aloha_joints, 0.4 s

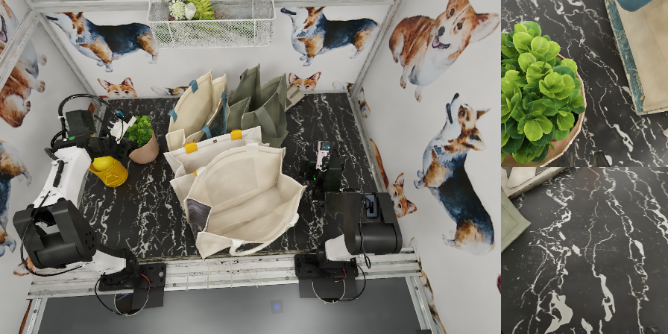R joints 1 84 19 36 0 3, 362 -324 62, 87 -4 -48, -7 -100 -4, 91. L joints 10 87 69 -39 27 37, 391 308 173, 57 -34 -75, -55 -84 -4, 16. Camera -132 -48 921, 49 -3 -87, -6 -100 1
[0.182, 1.522, 1.209, -0.673, 0.479, 0.653, 0.18, 0.010, 1.470, 0.332, 0.635, -0.003, 0.047, 1.00]

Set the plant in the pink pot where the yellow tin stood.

[0.160, 1.560, 1.241, -0.607, 0.503, 0.685, 0.18, 0.010, 1.470, 0.332, 0.635, -0.003, 0.047, 1.00]
